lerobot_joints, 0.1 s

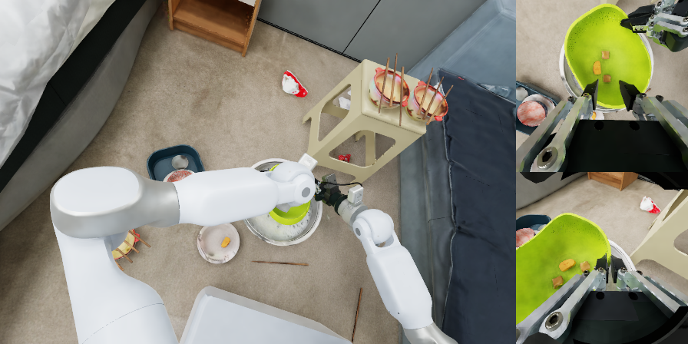R joints -31 70 -15 75 26 -36 -12, 627 23 227, 56 53 -64, 69 -73 0, 9. L joints -4 -45 57 -98 -119 41 -46, 519 104 272, 31 -21 -93, -33 -94 11, 38. Camera 194 302 1025, 43 -11 -90, 29 -92 26
{"right_j1.pos": -30.7, "right_j2.pos": 70.1, "right_j3.pos": -14.7, "right_j4.pos": 75.1, "right_j5.pos": 26.3, "right_j6.pos": -35.5, "right_j7.pos": -12.4, "right_grip.pos": 9, "left_j1.pos": -4.2, "left_j2.pos": -45.3, "left_j3.pos": 56.7, "left_j4.pos": -98.1, "left_j5.pos": -118.7, "left_j6.pos": 40.7, "left_j7.pos": -46.3, "left_grip.pos": 38}

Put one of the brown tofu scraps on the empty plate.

{"right_j1.pos": -30.7, "right_j2.pos": 70.1, "right_j3.pos": -14.7, "right_j4.pos": 75.1, "right_j5.pos": 26.3, "right_j6.pos": -35.5, "right_j7.pos": -12.4, "right_grip.pos": 0, "left_j1.pos": -8.4, "left_j2.pos": -50.2, "left_j3.pos": 60.3, "left_j4.pos": -90.8, "left_j5.pos": -119.7, "left_j6.pos": 42.0, "left_j7.pos": -43.9, "left_grip.pos": 41}
